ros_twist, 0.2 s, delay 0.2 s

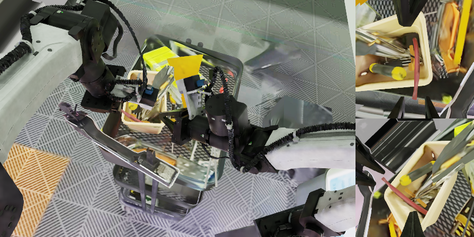R 319 -39 102, 67 59 -45, 39 -79 -47, 0. L 357 62 124, -1 -28 -96, -88 46 -13, 27. Camera 49 76 639, 42 -24 -88, -27 -95 13

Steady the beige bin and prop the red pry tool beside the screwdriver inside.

right_twist: {linear: {x: -0.002, y: 0.002, z: -0.002}, angular: {x: -0.03, y: 0.02, z: 0.03}}
right_gripper: {position: 0.000}
left_twist: {linear: {x: 0.003, y: -0.001, z: -0.024}, angular: {x: 0.02, y: 0.02, z: 0.00}}
left_gripper: {position: 0.026}
